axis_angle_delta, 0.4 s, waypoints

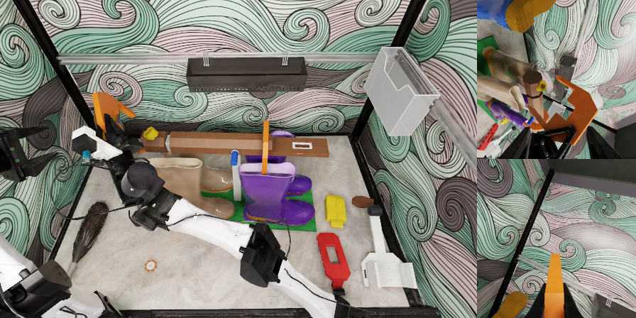R 332 250 477, 78 40 48, 24 -90 36, 14. L 287 374 458, 82 -43 -37, 44 8 89, 57. Camera -127 -56 888, 64 1 -77, 0 -100 -1

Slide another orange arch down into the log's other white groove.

right position: 4.0 -4.0 -1.0; rotation: 0.42 0.64 -0.64 15.5; gripper: 0.0
left position: -0.2 -0.2 -0.1; rotation: -0.21 0.03 -0.98 0.2; gripper: 5.8
